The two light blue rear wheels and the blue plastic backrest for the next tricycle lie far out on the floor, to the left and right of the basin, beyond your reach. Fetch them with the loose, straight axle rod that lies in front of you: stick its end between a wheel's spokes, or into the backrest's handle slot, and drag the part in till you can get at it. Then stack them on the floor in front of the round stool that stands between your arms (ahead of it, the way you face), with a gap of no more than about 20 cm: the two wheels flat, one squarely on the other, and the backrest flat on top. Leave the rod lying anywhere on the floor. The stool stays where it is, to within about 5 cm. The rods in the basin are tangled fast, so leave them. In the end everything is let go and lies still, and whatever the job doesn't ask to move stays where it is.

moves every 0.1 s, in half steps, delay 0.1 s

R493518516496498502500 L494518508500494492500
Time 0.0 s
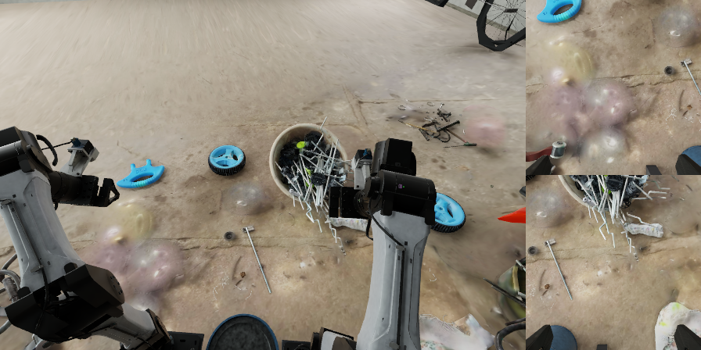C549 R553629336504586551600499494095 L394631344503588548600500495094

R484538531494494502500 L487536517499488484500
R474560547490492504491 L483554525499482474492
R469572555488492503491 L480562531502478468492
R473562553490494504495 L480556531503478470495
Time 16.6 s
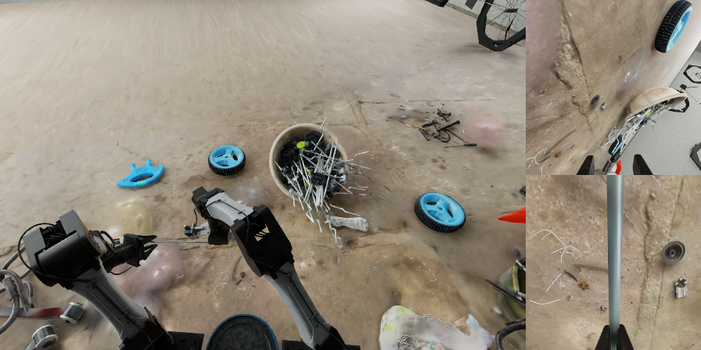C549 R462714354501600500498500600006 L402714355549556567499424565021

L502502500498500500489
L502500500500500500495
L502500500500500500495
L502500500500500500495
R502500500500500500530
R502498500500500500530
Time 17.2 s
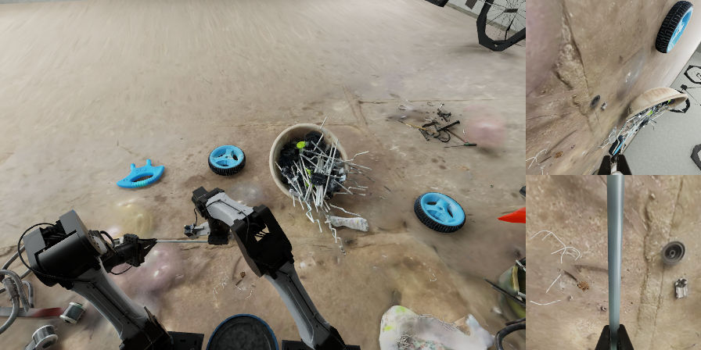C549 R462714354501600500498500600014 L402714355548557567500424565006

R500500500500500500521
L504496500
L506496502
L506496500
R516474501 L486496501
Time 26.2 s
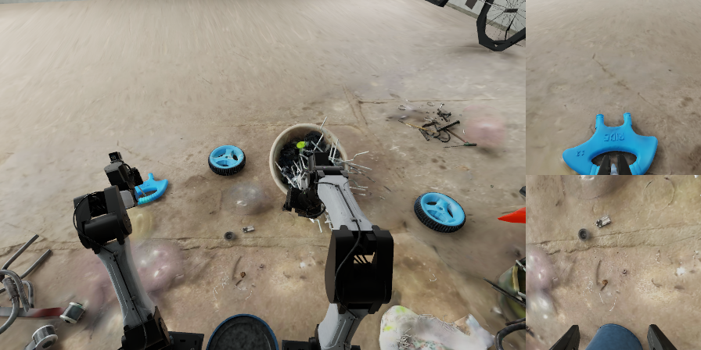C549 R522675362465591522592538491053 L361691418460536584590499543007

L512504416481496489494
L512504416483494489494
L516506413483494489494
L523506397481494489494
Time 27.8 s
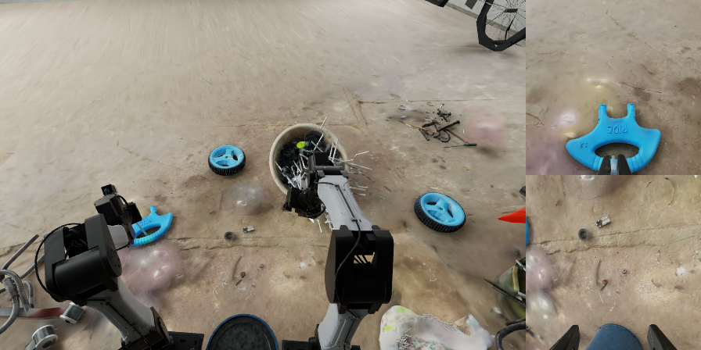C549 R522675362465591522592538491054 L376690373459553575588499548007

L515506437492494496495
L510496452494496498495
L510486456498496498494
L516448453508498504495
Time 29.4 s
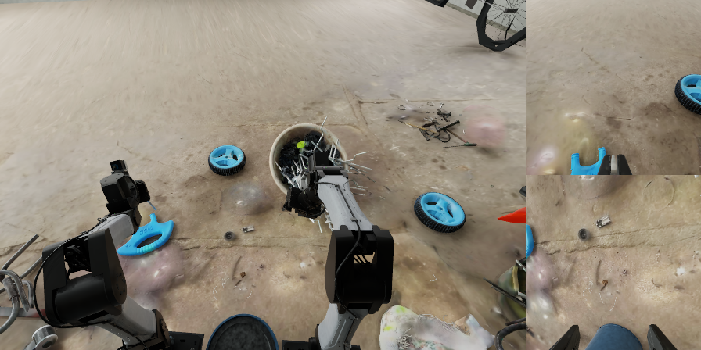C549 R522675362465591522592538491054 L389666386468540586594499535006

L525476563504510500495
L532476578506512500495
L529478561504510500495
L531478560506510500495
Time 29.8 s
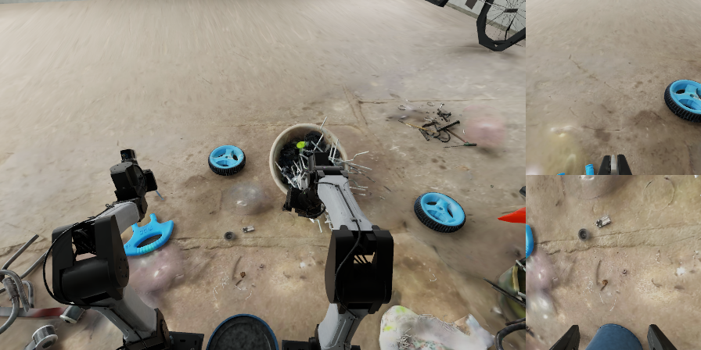C549 R522675362465591522592538491054 L394665396473538589596500529006

L533476562506510500495
L542474576508512500495
L535476560506510500495
L539478558506510500495
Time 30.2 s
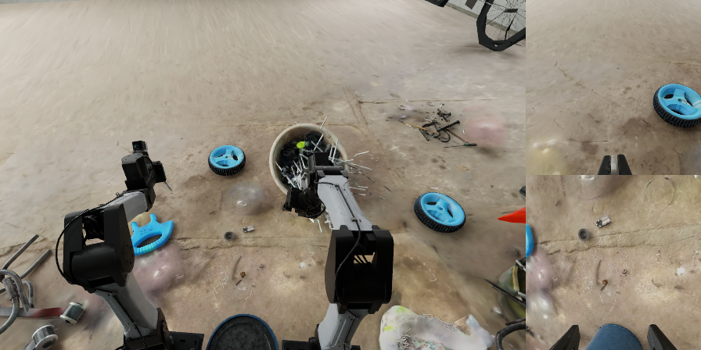C549 R522675362465591522592538491054 L400665407479536591597500523006

L541478558506510500495
L549480570508512500495
L541484556506510500495
L546486552506510500495
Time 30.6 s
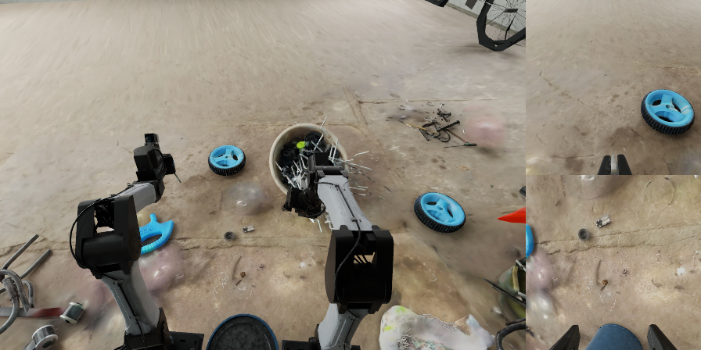C549 R522675362465591522592538491054 L407664417485534593599500517006

L547482554506510500495
L555478565508512500495
L548480552506510498495
L552486547506510498495
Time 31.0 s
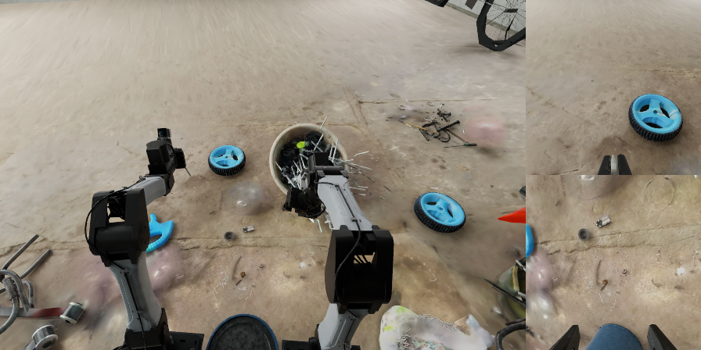C549 R522675362465591522592538491054 L416665425490532594599500510006

L554490547504510498495
L561492555506510498495
L552490545504510498495
L556494541504510498495
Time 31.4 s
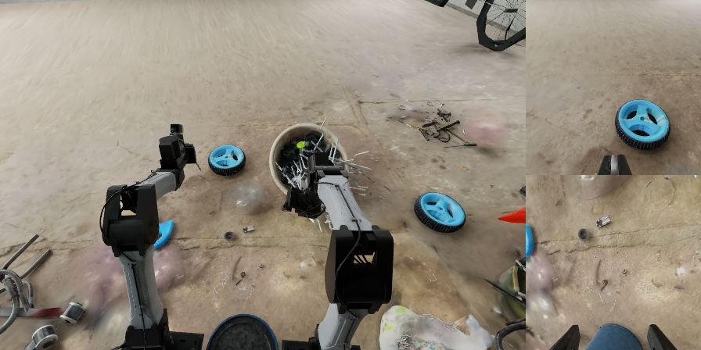C549 R522675362465591522592538491054 L425666433496530595600500504006

L550492538504508498495
L550492538506508498495
L546492534504508498495
L539490526504506498495
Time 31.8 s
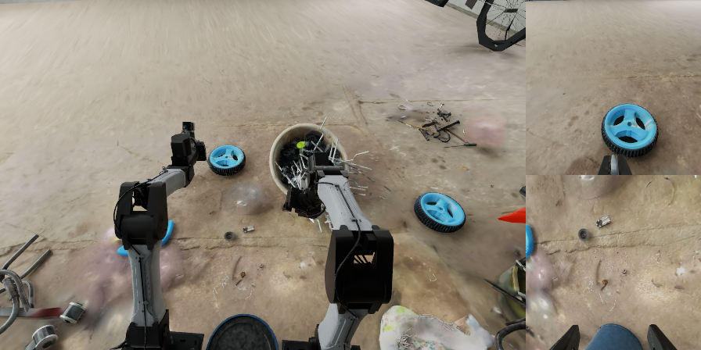C549 R522675362465591522592538491054 L435668440502528596600500498006

L531484522504504498495
L521484517
L517486517504502498495
L515488515
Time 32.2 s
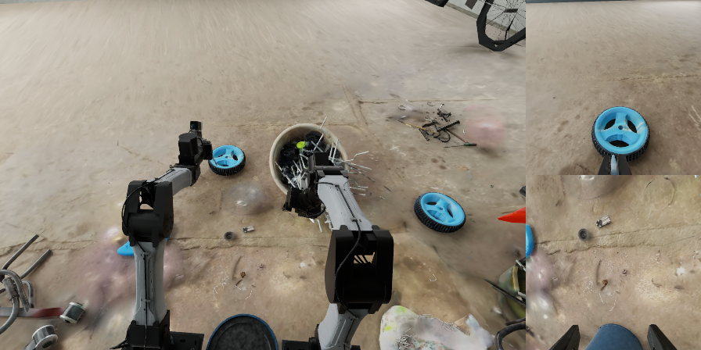C549 R522675362465591522592538491054 L439668442505527596600500495006

L515490515502502498495
L515488515
L515484515
L513484511502502498495
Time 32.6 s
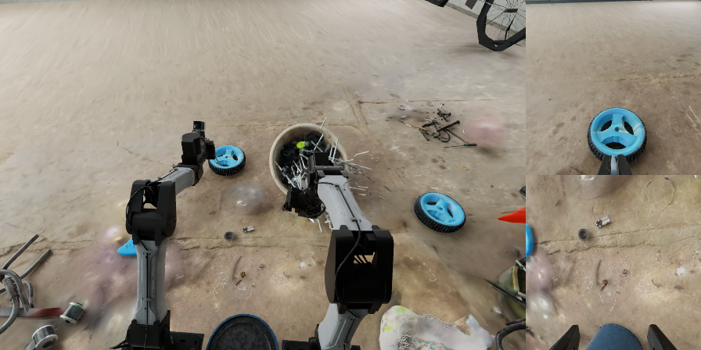C549 R522675362465591522592538491054 L442669444506527596600500494006

L508484508
L502486506
L500486506
L500488504
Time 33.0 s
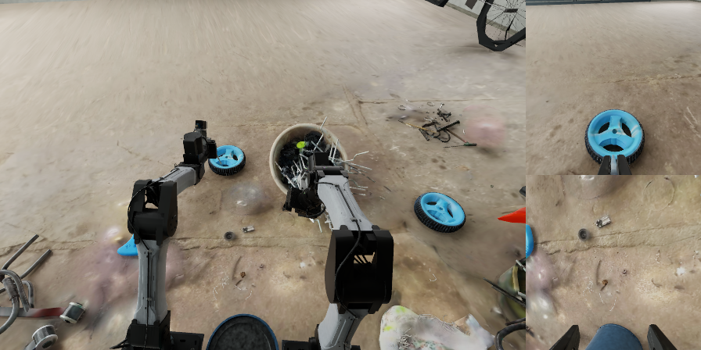C549 R522675362465591522592538491054 L443669444507526596600500493006

L500488504
L500488504
L500492502
hold
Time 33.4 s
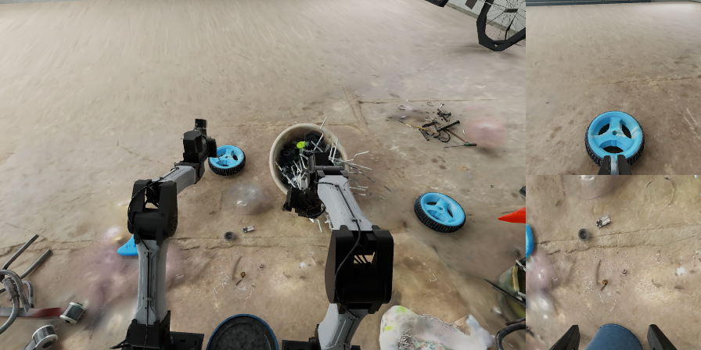C549 R522675362465591522592538491054 L443667445507526596600500493006

hold
hold
hold
hold
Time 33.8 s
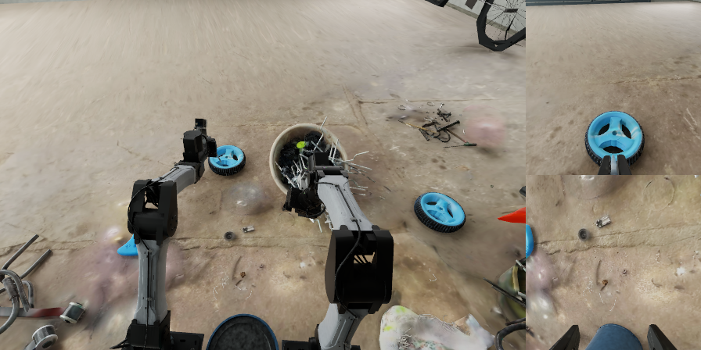C549 R522675362465591522592538491054 L443667445507526596600499493006

hold
L499522516
L499546530498500500495
L500568540
L500578540496500500495
L502570536
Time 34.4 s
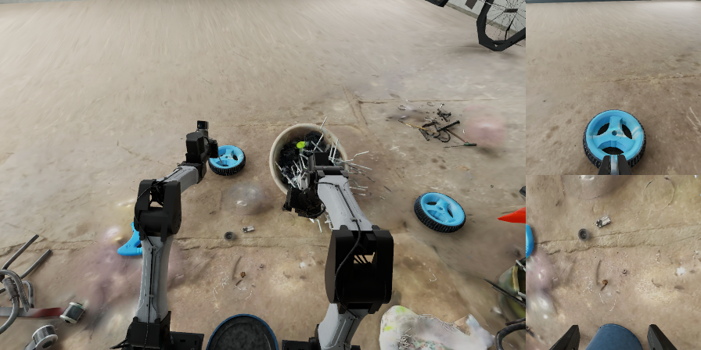C549 R522675362465591522592538491054 L444675449507527596600499493006

L500554536500500500495
L501550528
L501560524
L501556520
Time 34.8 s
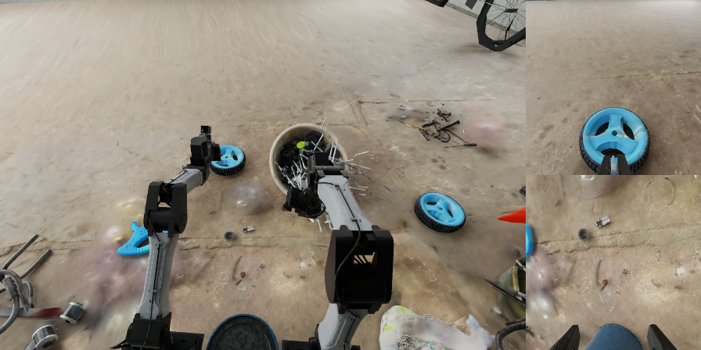C549 R522675362465591522592538491054 L444684455507527596600499493006

L501552520
L500540510
L498532502496500502495
L496514468488500501495
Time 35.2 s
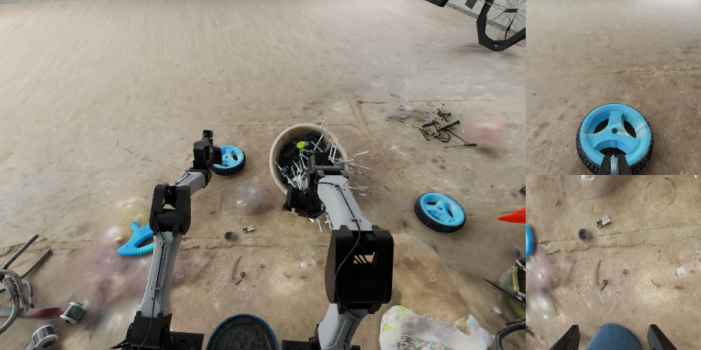C549 R522675362465591522592538491054 L444691458507527596600499493006

L495510438480500503495
L495508436478500503495
L494502424474500503495
L492502416474500503495
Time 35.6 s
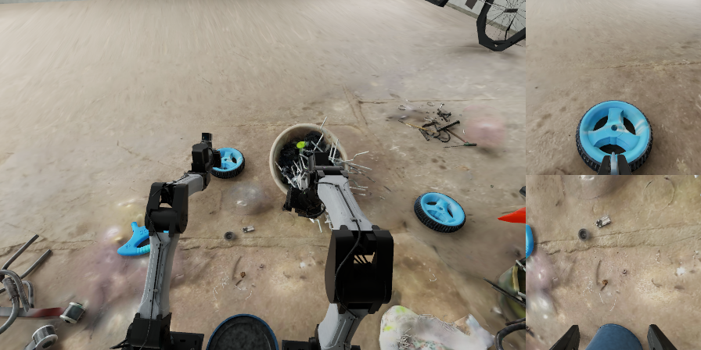C549 R522675362465591522592538491054 L444691452507531595600499493007

L491504397472500503495
L492504418476500503495
L492508418476500503495
L492510412478500503495
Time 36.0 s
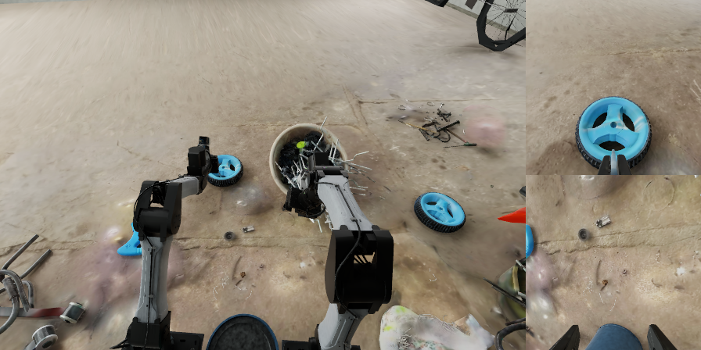C549 R522675362465591522592538491054 L443689440506538592600499494006

L491510393474500503495
L492510414478500503495
L492512414478500503495
L493514408478500503495
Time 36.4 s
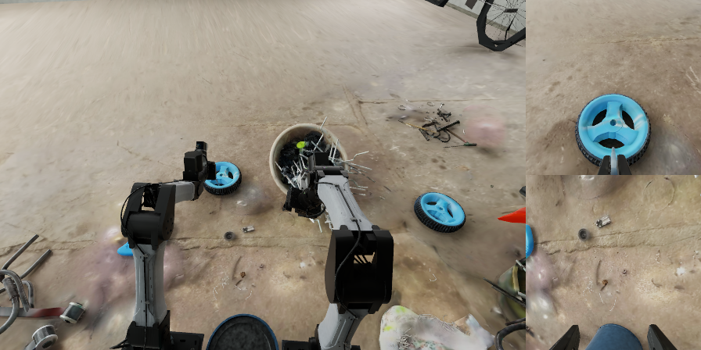C549 R522675362465591522592538491054 L442688429506544590600499494006

L489514389478500503495
L490514409480500503495
L490516409480500503495
L491518405480500503495
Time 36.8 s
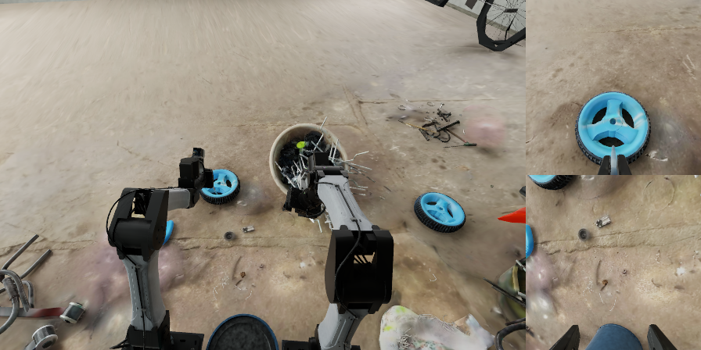C549 R522675362465591522592538491054 L441687416506548587600499494006

L489518389480500503495
L491518407482500503495
L490520409482500501495
L489522403482498501495
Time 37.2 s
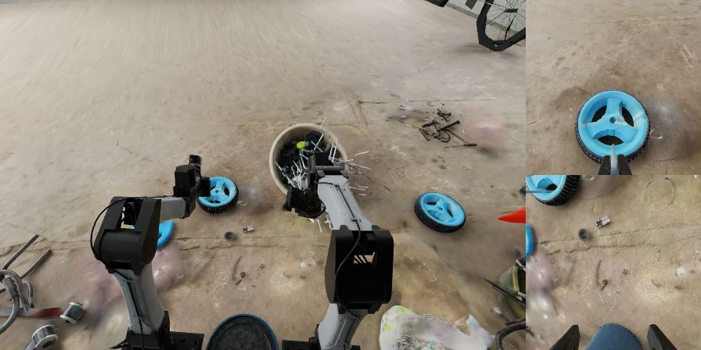C549 R522675362465591522592538491054 L441686405506551586600499494006

L487522387482498503495
L489524405482498503495
L489526405482498501495
L487528401484498501495
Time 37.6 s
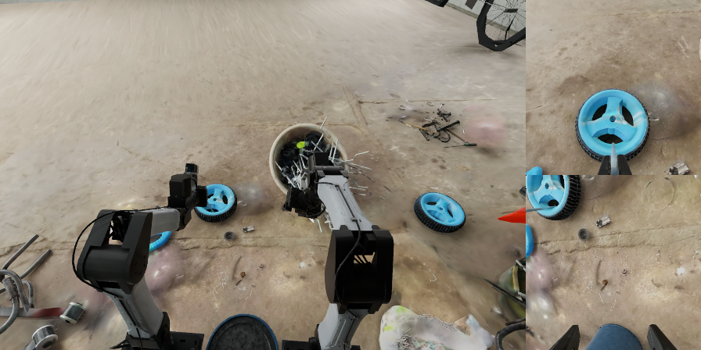C549 R522675362465591522592538491054 L440685393506553585600499494006

L486530385484498501495
L489530407484498501495
L488530419484498501495
L488532423484498501495
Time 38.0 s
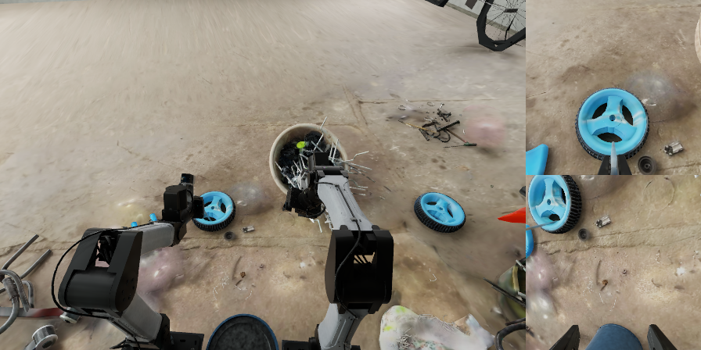C549 R522675362465591522592538491054 L439685382506554584600498494006

L488530423486498501495
L489528429486498501495
L489518437490498502495
L489508441494498502495
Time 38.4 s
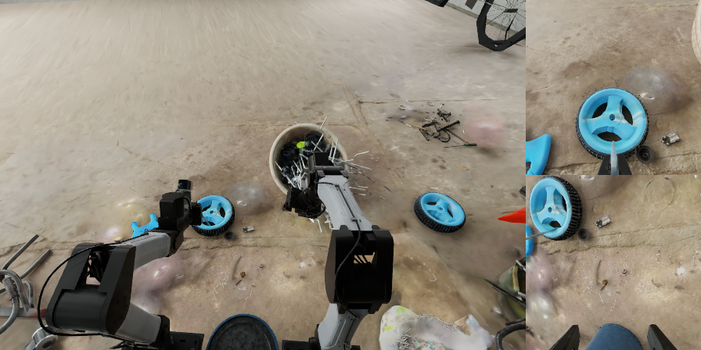C549 R522675362465591522592538491054 L439684375506553584600498494006

L491484439500498498495
L495462440504498494495
L497452444504498490495
L504450466495498478495
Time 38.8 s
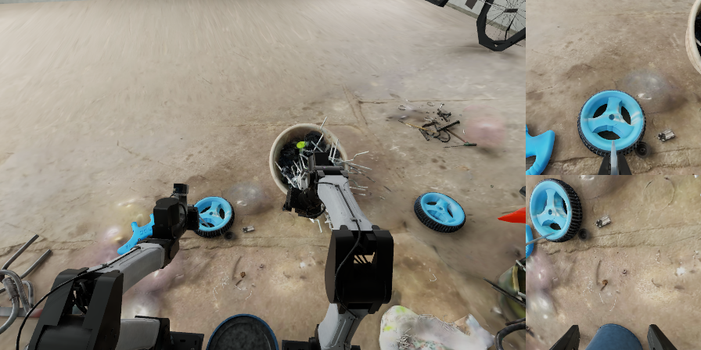C549 R522675362465591522592538491054 L438678369506549587600497495006

L513456485484498465495
L518470499472498457495
L524472503470496452495
L526494499468496450495
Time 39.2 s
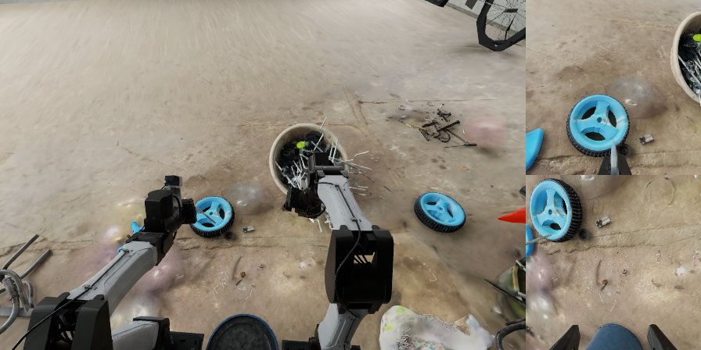C549 R522675362465591522592538491054 L440668369512550586598482497006

L526518495462496450495
R500500500500508504500 L526536493460494448495
R500500502498518506500 L526536495462494448495
R500500502495530512500 L526536495464492448495
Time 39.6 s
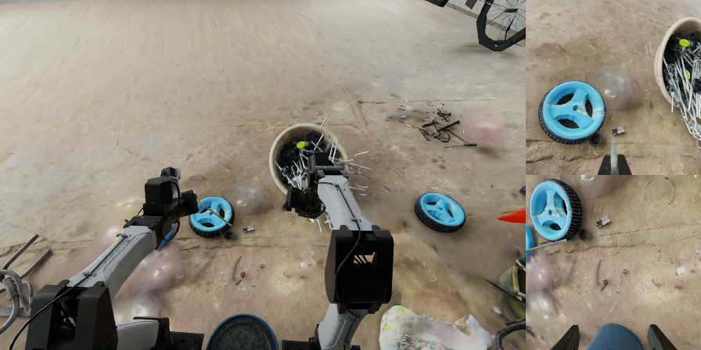C549 R522675362465591523592538489054 L444669371523560577590458505006

R498500502495540518500 L526532497466492450495
R498498502497546522500 L526530497466490450495
R498490506499550524500 L526528499466490450495
R496480510501550526500 L524528497466490450495
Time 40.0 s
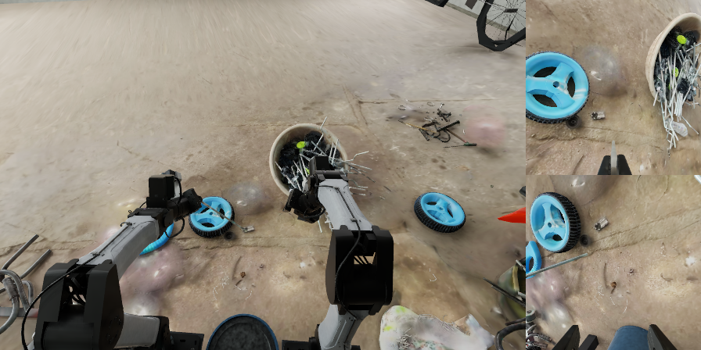C549 R522678362463590524586543471054 L447673372532564570580443516006

R495478512501552526500 L524528497464488450495
R496480510501550528500 L524528495462488450495
R496482508499550528500 L526526493462488450495
R498480510499550528500 L524524491460488450495
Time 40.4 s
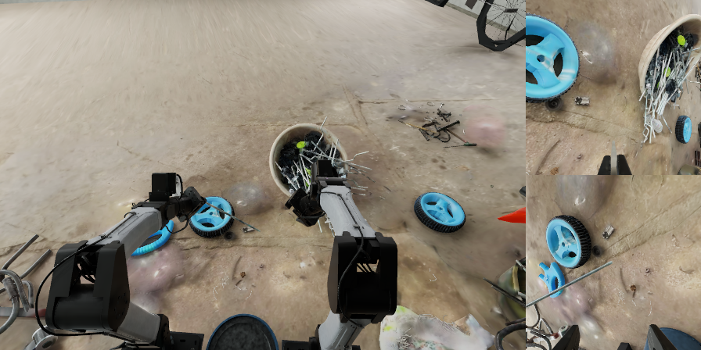C549 R522678362460587530570550450054 L450678374541567562565431531006

R498480510499550530500 L525524489460488450495
R498480508499548530500 L525522489458488450495
R498480508498548532500 L525522487458488452495
R498478508498546532500 L525520487456488452495
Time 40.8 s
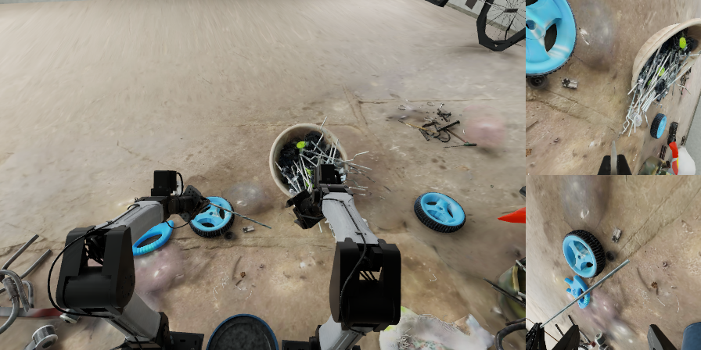C549 R522678362458583537546555430054 L452682376551567554545426549006

R498478508498546532500 L525520485456488452495
R498478508498546534500 L523518485454488452495
R498478506498546534500 L521518483452488452495
R494482510496544534500 L521516481452488452495
